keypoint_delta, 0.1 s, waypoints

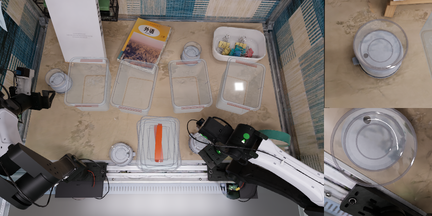R 211 753 74, -1 100 1, 79 0 62, 88. L -448 743 291, 10 74 66, 99 -2 -13, 88. Camera 877, 2 96 30, 100 -3 0

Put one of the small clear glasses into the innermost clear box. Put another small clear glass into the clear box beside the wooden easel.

R500500500497501497504501503 L495504511509496499502492511
